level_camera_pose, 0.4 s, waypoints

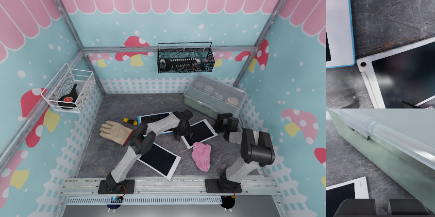R 381 875 513, -18 53 83, 98 6 18, 0. L 149 864 407, 25 96 10, 95 -26 18, 74. Camera 886, 0 79 62, 100 0 0
R595719378482553583598506518000 L537716352525596510595474518074

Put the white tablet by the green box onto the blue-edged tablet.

R592724374481561577598509516025 L538716352527596512594471516074
